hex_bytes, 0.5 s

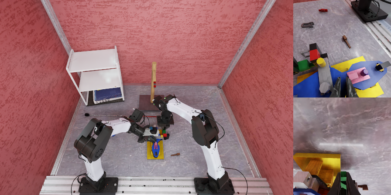R 117 850 432, -3 98 -18, 100 3 2, 9. L 53 822 340, 80 53 -27, -31 -2 -95, 9. Camera 901, 1 77 63, 100 -1 0

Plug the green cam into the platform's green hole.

7D17F17F67F8801801FFF80A7FC8018167FC808E8C
